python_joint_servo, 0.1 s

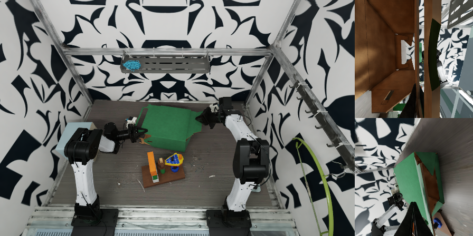R joints 1 106 84 -32 -43 47, 456 -177 189, 41 69 -60, -31 -51 -80, 0. L joints -5 126 52 74 73 -90, 412 113 126, 23 -97 0, 1 0 100, 2. Camera -114 -63 914, 62 0 -78, 1 -100 1
right.servo_j([0.022, 1.853, 1.461, -0.554, -0.751, 0.817])
right.gripper.move(0.000)
left.servo_j([-0.081, 2.200, 0.913, 1.293, 1.266, -1.574])
left.gripper.move(0.002)

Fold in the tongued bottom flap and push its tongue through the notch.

right.servo_j([-0.002, 1.867, 1.423, -0.523, -0.767, 0.792])
left.servo_j([-0.084, 2.202, 0.918, 1.285, 1.281, -1.581])
left.gripper.move(0.000)
